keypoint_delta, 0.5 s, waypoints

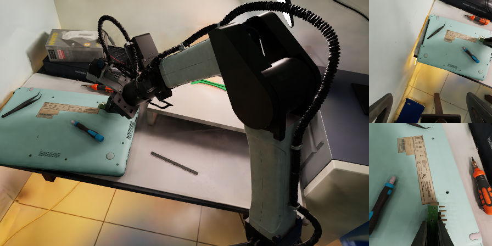R -143 503 476, -68 71 18, 24 -2 97, 14. L -352 252 291, -12 89 44, 97 2 23, 94. Camera 553, 8 75 65, 99 -10 0

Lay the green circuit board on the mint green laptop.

R494507496494500464506501523 L500500500
